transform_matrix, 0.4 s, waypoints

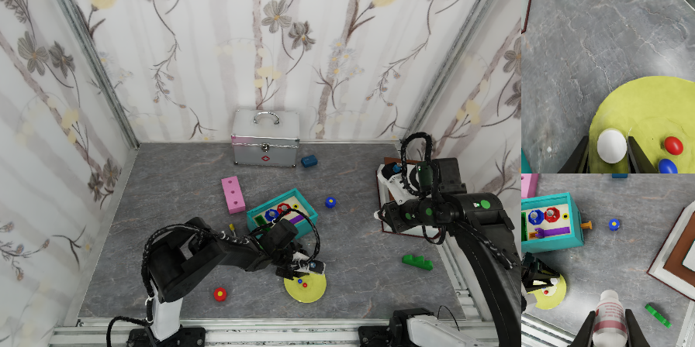R 241 -259 264, 49 19 -85, 36 -93 0, 28. L 197 -84 28, 0 -73 -69, -89 31 -33, 36. Camera -127 59 881, 63 -1 -78, -1 -100 0
right matrix: 0.796 0.358 0.488 0.241 0.306 -0.934 0.186 -0.259 0.522 0.001 -0.853 0.264; gripper: 0.028
left matrix: -0.451 -0.892 0.000 0.197 -0.612 0.309 -0.728 -0.084 0.650 -0.328 -0.685 0.028; gripper: 0.036

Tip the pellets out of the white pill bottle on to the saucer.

right gripper: 0.000
left matrix: -0.466 -0.885 -0.012 0.191 -0.628 0.340 -0.700 -0.072 0.623 -0.319 -0.714 0.087; gripper: 0.024
